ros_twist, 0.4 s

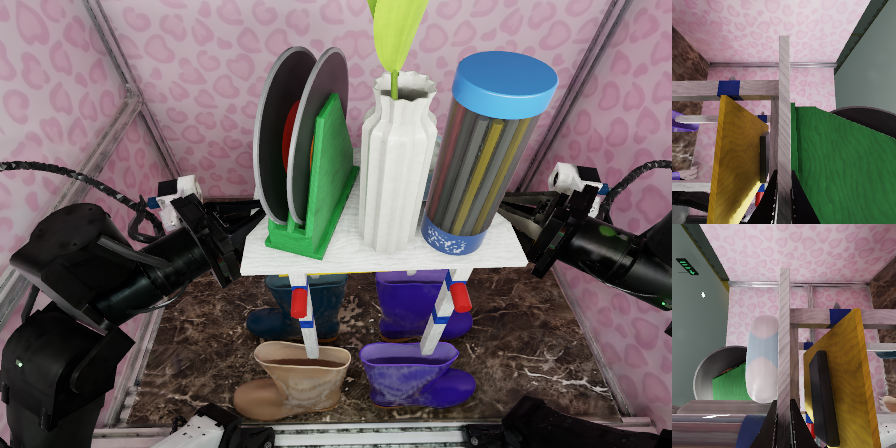R 173 -131 573, 63 78 -2, -2 -1 -100, 8. L 171 146 572, 64 -77 -1, 2 0 100, 8. Camera -119 55 892, 64 1 -77, -1 -100 -2

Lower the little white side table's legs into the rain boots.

right_twist: {linear: {x: 0.002, y: 0.000, z: -0.002}, angular: {x: 0.00, y: 0.00, z: 0.00}}
right_gripper: {position: 0.000}
left_twist: {linear: {x: 0.001, y: -0.001, z: 0.000}, angular: {x: 0.00, y: 0.01, z: 0.00}}
left_gripper: {position: 0.000}
